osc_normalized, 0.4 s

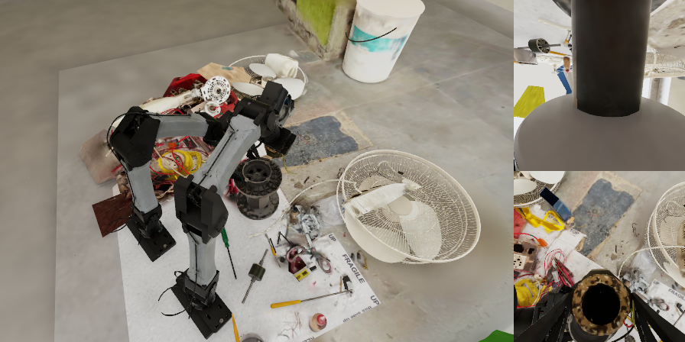R 433 -14 285, 51 12 -85, 22 -98 -1, 80. L 347 11 187, 13 -94 -31, 99 14 -2, 91. Camera -5 -392 893, 41 44 -80, 73 -68 0

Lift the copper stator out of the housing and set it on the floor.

[0.340, -0.036, -0.108, -0.005, -0.051, 0.098, 0.18, 0.000, 0.000, 0.000, 0.000, 0.000, 0.000, -0.70]
